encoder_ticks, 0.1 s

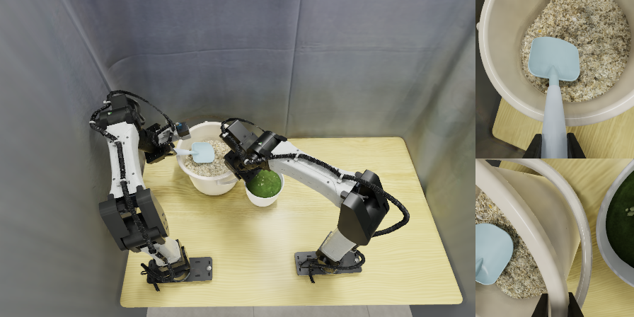R joints 46 92 79 -52 0 92, 264 48 173, 29 31 -91, -65 -64 -42, 15. L joints 16 91 88 -78 29 92, 315 234 221, 26 -43 -86, -95 -25 -17, 21. Camera -151 44 941, 51 -1 -86, -5 -100 -1
2576,3098,2942,1459,2047,3091,15,2231,3078,3045,1156,2382,3089,21

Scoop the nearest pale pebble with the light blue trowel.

2576,3099,2944,1457,2047,3091,11,2217,3105,3056,1128,2403,3098,0
